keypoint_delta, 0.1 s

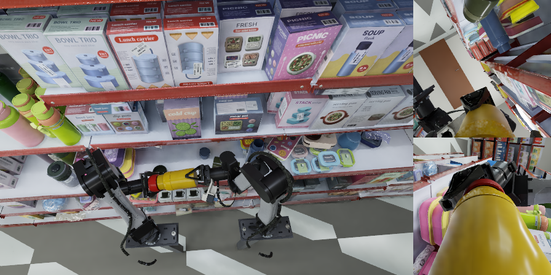R -83 893 318, -98 18 -9, -17 -98 -12, 81. L -218 953 327, 91 28 31, -15 -48 87, 67. Camera 1181, -2 87 50, 100 2 0

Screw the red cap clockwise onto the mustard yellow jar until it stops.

R475504499496478504503519508 L500500500502507488498493512
